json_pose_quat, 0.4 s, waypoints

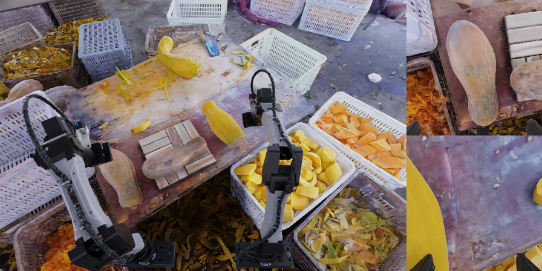R 545 -223 124, 48 10 -87, 17 -99 -2, 74. L 257 367 294, 40 15 -91, 35 -94 0, 93. Camera -80 -22 927, 56 3 -83, 1 -100 -3
{"right": {"position": [0.545, -0.223, 0.124], "rotation": [0.029, -0.964, -0.080, -0.251], "gripper": 0.074}, "left": {"position": [0.257, 0.367, 0.294], "rotation": [0.038, -0.961, -0.171, -0.214], "gripper": 0.093}}

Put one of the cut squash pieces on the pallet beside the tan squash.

{"right": {"position": [0.591, -0.271, 0.108], "rotation": [-0.055, -0.949, 0.097, -0.295], "gripper": 0.073}, "left": {"position": [0.257, 0.367, 0.295], "rotation": [0.037, -0.961, -0.171, -0.215]}}
